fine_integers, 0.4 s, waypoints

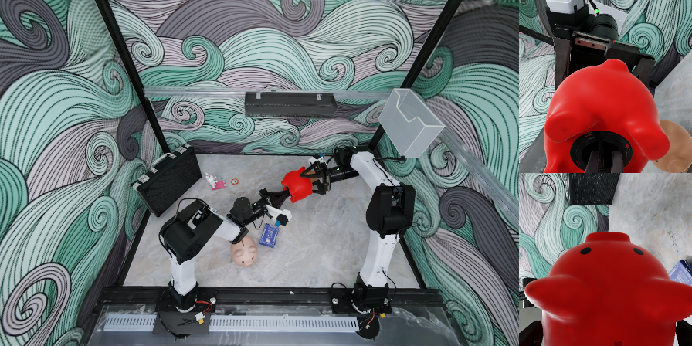R 358 -121 236, -11 95 -30, 3 -30 -95, 95. L 319 -46 213, 50 -85 19, -22 -33 -92, 8. Camera -149 66 868, 66 -1 -75, 0 -100 2
35804,-12106,23586,-18735,-1041,865,9456,31944,-4606,21291,-8366,17352,-23237,782

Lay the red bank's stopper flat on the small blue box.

35804,-12106,23586,-18753,-1050,870,5384,32166,-4910,21686,-8282,17263,-23246,860
